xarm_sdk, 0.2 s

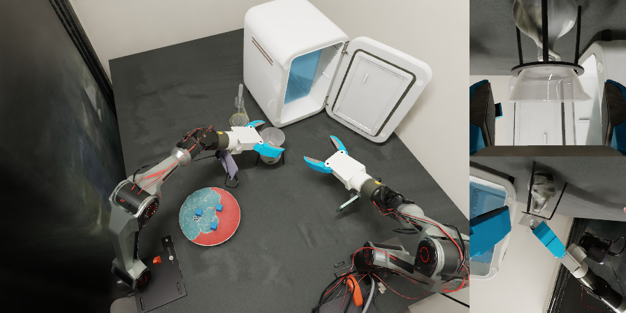R 361 -255 149, 85 44 -30, -51 82 -26, 103. L 424 -93 143, 37 -77 -52, 91 42 2, 119. Camera -173 50 962, 54 -1 -84, -4 -100 -2
right.set_servo_cartesian([361.1, -254.9, 148.7, -139.3, 66.6, -109.5])
right.set_gripper_position(558)
left.set_servo_cartesian([423.7, -93.4, 143.0, 178.0, 58.7, 113.0])
left.set_gripper_position(642)

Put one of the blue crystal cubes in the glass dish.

right.set_servo_cartesian([361.1, -255.0, 148.8, -139.3, 66.6, -109.6])
right.set_gripper_position(565)
left.set_servo_cartesian([423.8, -93.6, 145.6, 178.2, 59.1, 113.1])
left.set_gripper_position(645)
